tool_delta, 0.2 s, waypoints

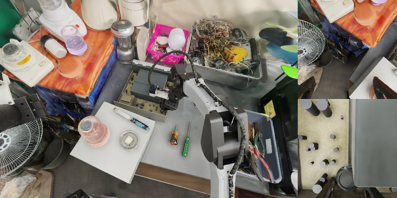R 83 669 360, -34 94 8, 28 2 96, 47. L -363 406 205, -25 75 61, 92 0 38, 92. Camera 699, 0 86 51, 100 -1 0

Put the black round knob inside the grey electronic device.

R502500485500499500507 L500500500500500500501
